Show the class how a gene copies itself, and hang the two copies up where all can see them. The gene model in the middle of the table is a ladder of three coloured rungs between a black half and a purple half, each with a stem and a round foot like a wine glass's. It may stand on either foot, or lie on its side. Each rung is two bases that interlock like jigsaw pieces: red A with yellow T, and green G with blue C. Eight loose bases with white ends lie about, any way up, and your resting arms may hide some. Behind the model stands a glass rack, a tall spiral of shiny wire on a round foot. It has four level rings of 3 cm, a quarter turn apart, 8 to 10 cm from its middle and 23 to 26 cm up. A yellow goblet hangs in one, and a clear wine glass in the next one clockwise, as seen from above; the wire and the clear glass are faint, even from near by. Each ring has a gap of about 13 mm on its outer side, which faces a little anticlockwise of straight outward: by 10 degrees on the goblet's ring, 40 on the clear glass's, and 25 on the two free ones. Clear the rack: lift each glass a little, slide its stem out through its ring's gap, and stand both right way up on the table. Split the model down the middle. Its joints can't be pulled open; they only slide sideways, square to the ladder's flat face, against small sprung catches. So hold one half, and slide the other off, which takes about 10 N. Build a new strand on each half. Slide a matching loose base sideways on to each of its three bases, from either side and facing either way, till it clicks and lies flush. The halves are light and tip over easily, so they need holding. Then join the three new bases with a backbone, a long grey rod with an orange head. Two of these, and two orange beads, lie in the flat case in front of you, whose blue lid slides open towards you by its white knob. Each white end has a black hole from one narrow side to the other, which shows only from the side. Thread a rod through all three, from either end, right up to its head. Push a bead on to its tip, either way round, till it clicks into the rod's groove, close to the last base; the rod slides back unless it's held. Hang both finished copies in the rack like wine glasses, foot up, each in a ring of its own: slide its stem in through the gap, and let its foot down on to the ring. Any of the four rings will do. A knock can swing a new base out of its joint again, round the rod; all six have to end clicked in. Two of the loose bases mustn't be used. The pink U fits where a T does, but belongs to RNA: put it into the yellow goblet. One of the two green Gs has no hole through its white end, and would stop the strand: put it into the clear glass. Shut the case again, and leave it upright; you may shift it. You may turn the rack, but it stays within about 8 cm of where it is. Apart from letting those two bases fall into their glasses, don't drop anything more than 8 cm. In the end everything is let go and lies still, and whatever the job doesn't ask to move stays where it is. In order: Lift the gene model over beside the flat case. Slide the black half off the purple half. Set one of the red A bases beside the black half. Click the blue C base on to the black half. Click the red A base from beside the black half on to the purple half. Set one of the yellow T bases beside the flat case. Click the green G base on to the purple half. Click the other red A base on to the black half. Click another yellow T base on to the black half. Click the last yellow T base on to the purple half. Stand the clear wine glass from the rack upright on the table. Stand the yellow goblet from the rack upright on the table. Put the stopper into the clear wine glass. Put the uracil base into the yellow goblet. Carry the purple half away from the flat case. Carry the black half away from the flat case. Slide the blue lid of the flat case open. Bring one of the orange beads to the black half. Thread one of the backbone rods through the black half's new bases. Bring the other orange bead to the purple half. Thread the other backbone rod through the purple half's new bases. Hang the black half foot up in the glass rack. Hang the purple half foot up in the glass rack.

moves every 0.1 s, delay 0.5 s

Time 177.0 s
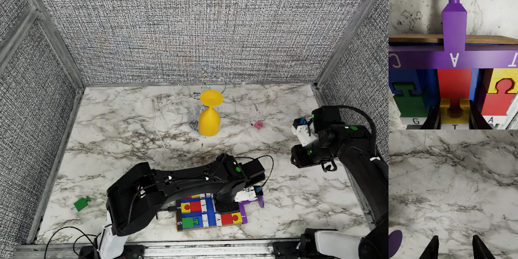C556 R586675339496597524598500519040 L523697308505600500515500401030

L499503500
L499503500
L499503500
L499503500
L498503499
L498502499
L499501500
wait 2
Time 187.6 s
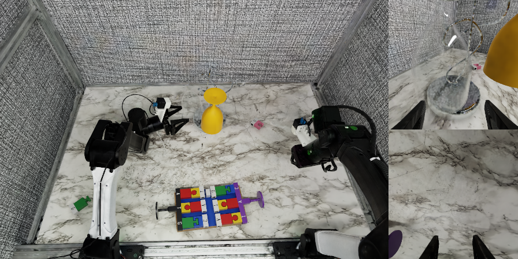C556 R586675339496597524598500519040 L489685395592494540539491408070

L491477492506500499500
L491477492506500499500
L491476494506500499500
L494477495505500499500
L496477497505500499500
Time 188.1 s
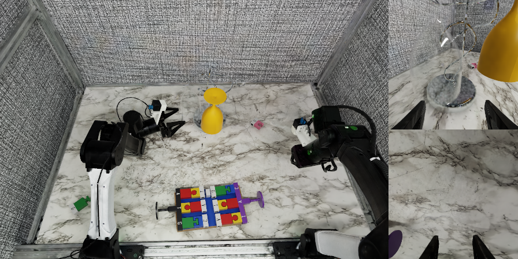C556 R586675339496597524598500519040 L486684392592494539539492408070

L497478498505500499500
L497478498505500499500
L497479498505500499500
L497481499504500499500
L497488500
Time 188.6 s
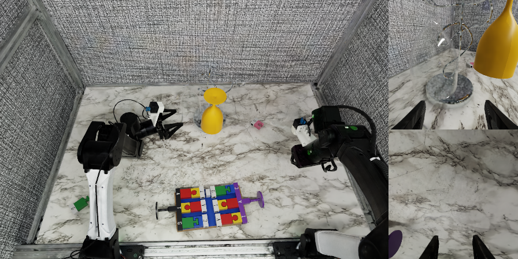C556 R586675339496597524598500519040 L485684390592494539539493408070

L499497500
L500502500
L500503500
L500503500
L500503500
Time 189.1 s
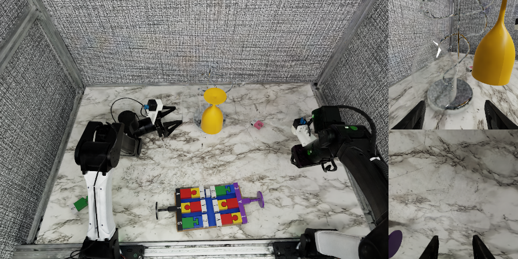C556 R586675339496597524598500519040 L484678390592491538538497408070

L500503500
L500503500
L500502500
L500502500
L500502500
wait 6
L500502503500500500524
L500503506501500499524
L500506512502499498513
L500508519503499497500
L500511521503499497500
L500509520503500497500
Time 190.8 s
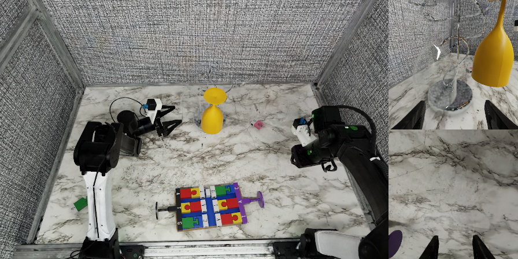C556 R586675339496597524598500519040 L484678390592491539538496408075

L499505517503500497500
L499502512503500498500
L501502509
L503502508
L505503509502499499500
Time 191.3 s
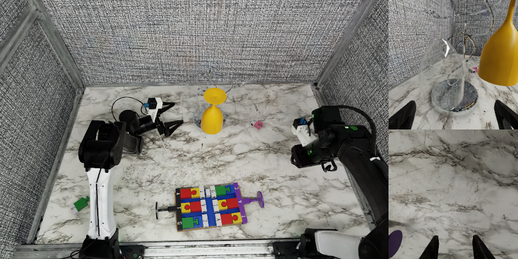C556 R586675339496597524598500519040 L484681395592489538538496408093

L505505508
L506506507
L507505507
L507504507
L506504506
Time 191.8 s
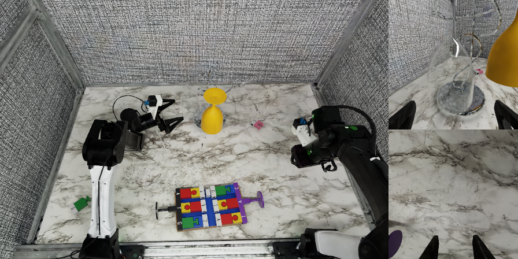C556 R586675339496597524598500519040 L484681398592486538538498407093

L504505505
L503506505
L503506505
L503506505
L503506503
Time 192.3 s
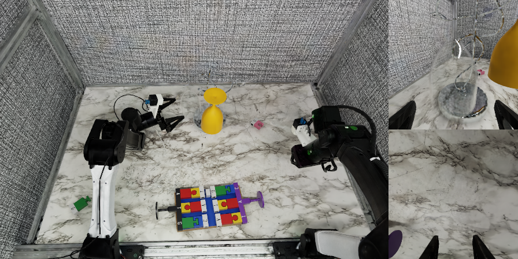C556 R586675339496597524598500519040 L485681399592486538538499408093

L503503502
hold
hold
hold
hold
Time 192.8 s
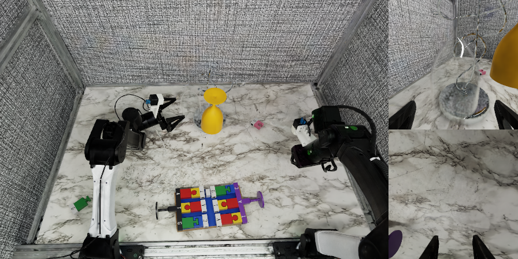C556 R586675339496597524598500519040 L485682400591486539539498408093

hold
L508500502502501500500
L516499505503501501500
L521499506503500501500
L521499506
